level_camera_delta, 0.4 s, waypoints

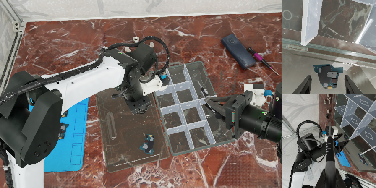R 141 528 241, -70 42 57, 17 88 -44, 13. L -45 690 319, 14 99 3, 44 -4 -90, 53. Camera 726, -5 89 46, 100 6 0

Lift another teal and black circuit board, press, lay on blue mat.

R500499501501499500487 L498500498500499500458
